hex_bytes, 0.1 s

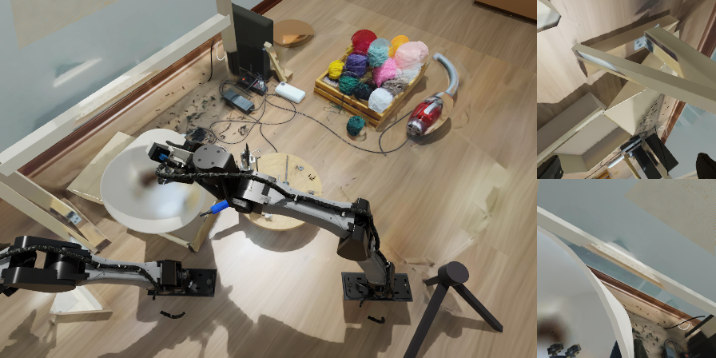R -240 538 409, -77 6 64, 52 -52 67, 8. L -701 783 206, -6 77 64, -62 -53 57, 93. Camera 1076, -1 86 51, 100 1 0

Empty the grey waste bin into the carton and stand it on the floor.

76A7A386975A821726FFF800800800800800800000
